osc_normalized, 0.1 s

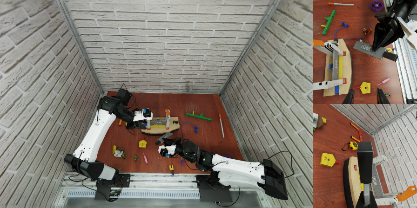R 183 1 206, 60 74 -30, 60 -17 78, 5. L 220 113 316, -2 -69 -73, -100 7 -3, 31. Camera -107 56 915, 62 -1 -79, 1 -100 2

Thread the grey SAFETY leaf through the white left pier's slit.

[0.027, 0.014, 0.049, 0.067, 0.020, -0.006, 1.00, -0.019, 0.004, 0.037, -0.018, -0.108, -0.080, 0.34]
